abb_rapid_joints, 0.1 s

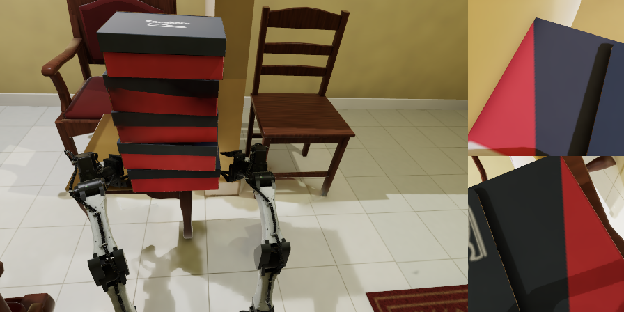R joints 1 102 126 -46 -42 95, 456 -109 466, 68 68 -27, -41 5 -91, 74. L joints 20 103 127 -49 53 -84, 458 249 461, 78 -57 -26, 34 5 94, 75. Camera -400 5 1194, 77 -14 -62, -12 -99 7
T_ROB_R: MoveAbsJ [1.1,101.9,126.2,-45.6,-41.8,94.7], vmax, fine, tool0;
T_ROB_R: g_MoveTo 73.9;
T_ROB_L: MoveAbsJ [19.5,102.8,126.9,-48.9,52.9,-83.7], vmax, fine, tool0;
T_ROB_L: g_MoveTo 74.6;

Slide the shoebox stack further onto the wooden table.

T_ROB_R: MoveAbsJ [-1.6,97.0,119.8,-38.7,-41.9,92.1], vmax, fine, tool0;
T_ROB_R: g_MoveTo 72.8;
T_ROB_L: MoveAbsJ [23.5,101.7,126.3,-46.9,58.7,-80.9], vmax, fine, tool0;
T_ROB_L: g_MoveTo 73.3;
